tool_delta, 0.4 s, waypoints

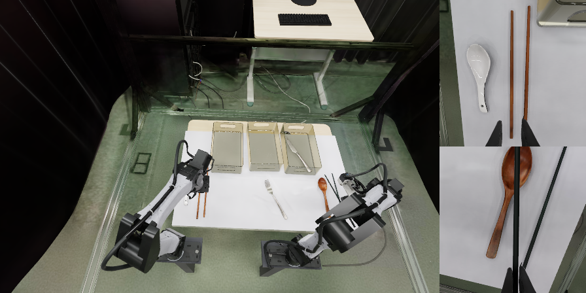R 505 897 325, -6 96 29, 97 -1 24, 6. L -90 872 390, 1 96 27, 100 1 -5, 17. Camera 981, 0 83 56, 100 0 0

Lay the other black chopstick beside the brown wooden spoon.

R511561528493499530494 L500500500500500500499
